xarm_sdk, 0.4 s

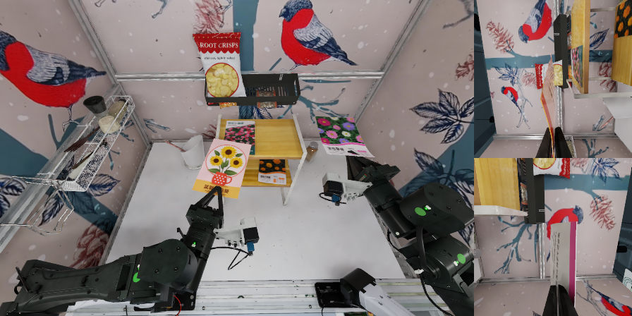R 254 -227 436, 97 22 3, -3 -1 100, 3. L 172 107 407, 96 -28 2, 4 4 -100, 3. Camera -52 63 796, 65 0 -76, -1 -100 0
right.set_servo_cartesian([253.7, -227.2, 436.2, 88.0, -0.1, 102.9])
right.set_gripper_position(24)
left.set_servo_cartesian([172.1, 107.3, 407.0, -88.8, 2.9, -106.4])
left.set_gripper_position(31)

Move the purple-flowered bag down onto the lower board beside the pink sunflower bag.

right.set_servo_cartesian([249.0, -261.6, 433.6, 88.5, 0.0, 105.2])
right.set_gripper_position(0)
left.set_servo_cartesian([148.4, 63.9, 380.5, -88.2, 1.1, -103.8])
left.set_gripper_position(0)
